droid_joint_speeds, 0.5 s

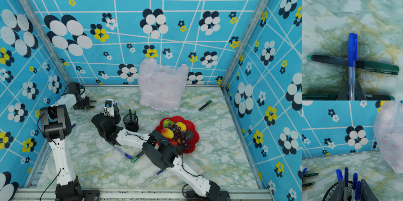R joints 61 149 119 16 63 18, 437 178 159, 99 -5 -11, -6 -99 -9, 25. L joints 12 138 106 -29 2 1, 561 418 17, 48 8 -87, 18 -98 1, 7. Camera -112 -46 885, 63 1 -77, 1 -100 -1

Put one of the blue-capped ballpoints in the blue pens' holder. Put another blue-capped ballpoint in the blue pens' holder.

[0.13, -0.32, -0.35, -0.30, 0.20, 0.03, 0.73, 0.00, -0.02, 0.00, -0.03, 0.02, 0.01, 1.00]
